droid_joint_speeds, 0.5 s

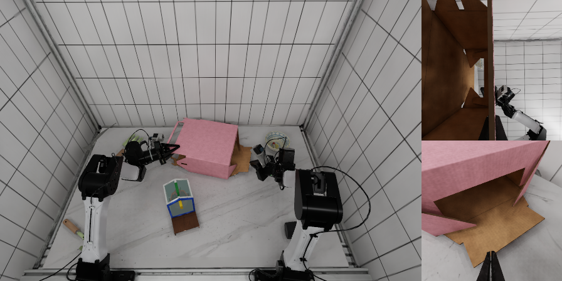R joints -7 107 51 14 -40 -34, 445 -245 75, 63 58 -51, 70 -71 4, 0. L joints -7 137 73 70 64 -94, 502 97 123, 35 -94 1, 0 1 100, 3. Camera -130 -64 898, 66 1 -75, 0 -100 -1

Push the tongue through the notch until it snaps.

[-0.20, 0.19, 0.09, 0.05, -0.30, -0.19, 1.00, 0.00, 0.00, 0.00, 0.00, 0.00, 0.00, 1.00]
